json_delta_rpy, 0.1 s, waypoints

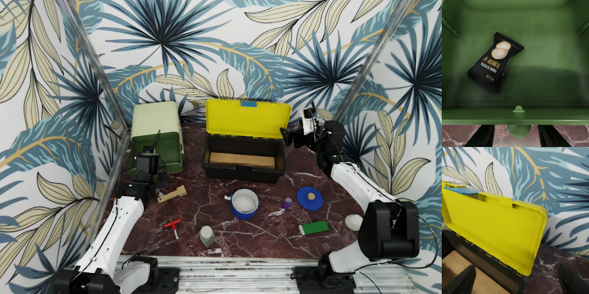R 486 -229 277, 88 41 -25, 43 -91 0, 89. L 323 301 185, 66 12 -74, 17 -99 -1, 45. Camera -102 68 904, 61 -2 -79, -1 -100 1

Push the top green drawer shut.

{"right": {"position": {"x": 0.1, "y": 0.1, "z": 0.3}, "rotation": {"roll": 0.0, "pitch": 0.0, "yaw": -0.4}}, "left": {"position": {"x": -30.9, "y": -3.0, "z": 9.5}, "rotation": {"roll": -0.6, "pitch": 0.4, "yaw": -0.5}}}
